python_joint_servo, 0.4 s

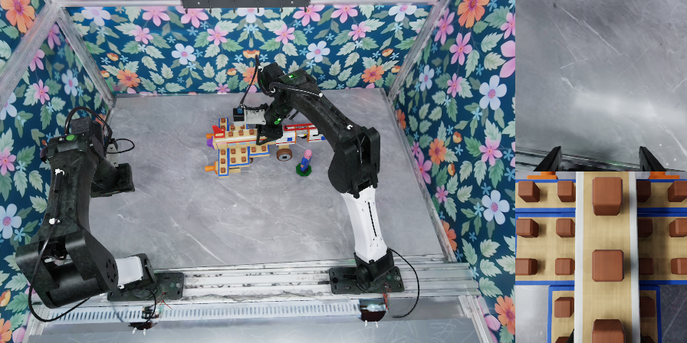R joints 28 130 130 -75 -20 -60, 405 -16 162, 1 41 -91, 100 2 3, 32. L joints 15 73 66 -74 2 5, 224 365 172, 14 3 -99, 17 -98 -1, 56. Camera -148 10 877, 51 -2 -86, -3 -100 1
right.servo_j([0.494, 2.261, 2.264, -1.308, -0.351, -1.045])
right.gripper.move(0.032)
left.servo_j([0.270, 1.269, 1.151, -1.285, 0.029, 0.096])
left.gripper.move(0.056)

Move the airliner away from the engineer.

right.servo_j([0.495, 2.259, 2.278, -1.314, -0.353, -1.046])
right.gripper.move(0.000)
